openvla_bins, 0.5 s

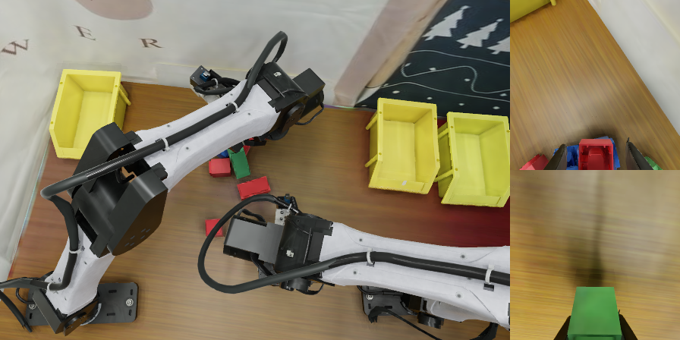R 52 183 654, -3 40 92, 100 -2 4, 32. L -64 -98 704, -49 -14 86, 60 -77 22, 45. Camera 728, 1 -27 -96

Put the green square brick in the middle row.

129 134 139 140 128 126 0 130 134 143 128 128 128 127
